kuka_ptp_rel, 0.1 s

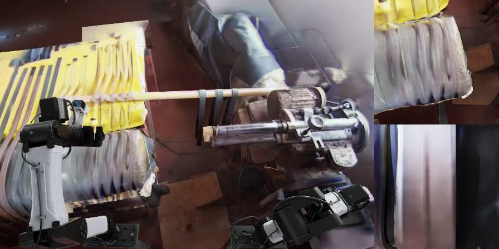R joints -69 83 38 -15 -2 13, 123 -589 44, 21 -44 -87, -97 -18 -15, 65. L joints 12 76 98 -83 7 11, 277 332 314, 48 -1 -88, -1 -100 0, 95. Camera -104 -37 974, 55 3 -83, 2 -100 -2

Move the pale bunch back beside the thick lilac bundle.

R: PTP_REL {A1 0.56, A2 0.07, A3 -0.08, A4 0.28, A5 0.19, A6 0.40}
R: GRIP(65.5)
